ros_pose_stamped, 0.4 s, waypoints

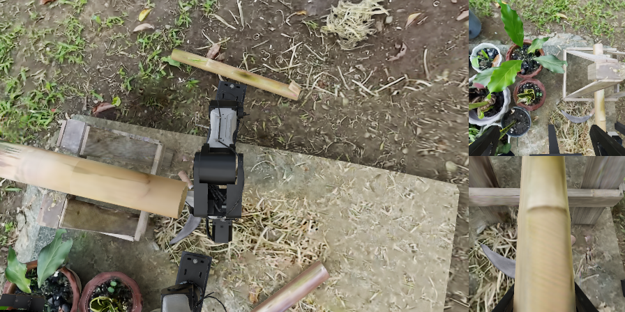R 62 -3 379, 61 -1 -79, 0 -100 1, 49. L 277 288 805, 47 -1 -88, -1 -100 0, 95. Camera -75 3 1472, 3 -15 -99, -98 -20 0
right_pose: {position: {x: 0.0620, y: -0.0030, z: 0.3787}, orientation: {x: 0.946, y: 0.000, z: 0.325, w: 0.008}}
right_gripper: {position: 0.0490}
left_pose: {position: {x: 0.2773, y: 0.2882, z: 0.8048}, orientation: {x: 0.970, y: -0.004, z: 0.242, w: 0.003}}
left_gripper: {position: 0.0945}

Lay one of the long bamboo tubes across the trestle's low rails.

right_pose: {position: {x: 0.0917, y: 0.0215, z: 0.3688}, orientation: {x: 0.932, y: -0.008, z: 0.360, w: -0.051}}
right_gripper: {position: 0.0067}
left_pose: {position: {x: 0.2772, y: 0.2881, z: 0.8049}, orientation: {x: 0.970, y: -0.004, z: 0.242, w: 0.003}}
left_gripper: {position: 0.0946}
